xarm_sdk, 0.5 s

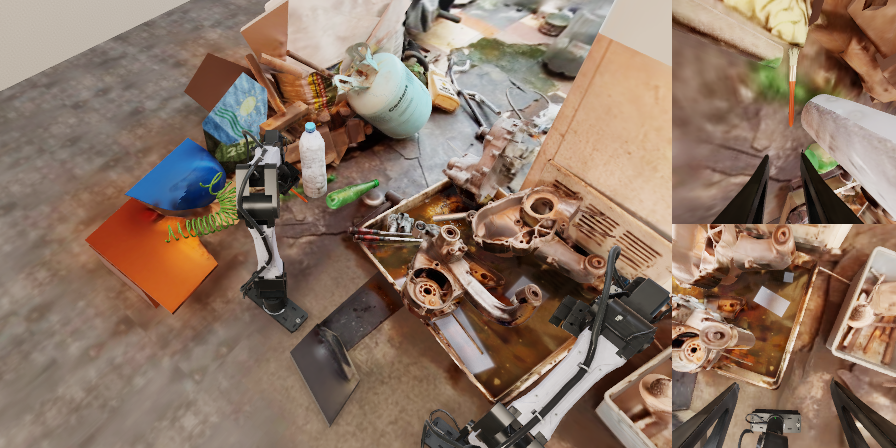R 277 -347 319, 47 3 -88, 1 -100 -3, 92. L 308 528 95, 36 1 -93, 93 -9 36, 30. Camera -312 -181 1150, 46 38 -80, 64 -77 0
right.set_servo_cartesian([276.8, -346.7, 319.0, -178.1, -28.0, -0.1])
right.set_gripper_position(850)
left.set_servo_cartesian([307.6, 527.6, 95.0, 159.1, -2.4, 85.6])
left.set_gripper_position(275)

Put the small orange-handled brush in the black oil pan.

right.set_servo_cartesian([276.8, -346.6, 319.2, -178.1, -28.0, 0.0])
left.set_servo_cartesian([324.3, 570.0, 81.4, 159.0, -3.9, 86.2])
left.set_gripper_position(273)
